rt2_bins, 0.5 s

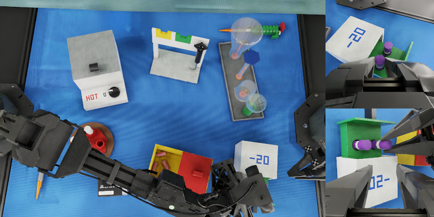R -137 -300 155, -38 63 -67, 11 75 65, 26. L -156 -215 75, 25 -71 -66, -94 -34 1, 16. Camera -180 4 819, 27 0 -96, 3 -100 1

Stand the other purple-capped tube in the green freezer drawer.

0 128 128 128 128 128 128 159 128 128 128 128 129 129 148
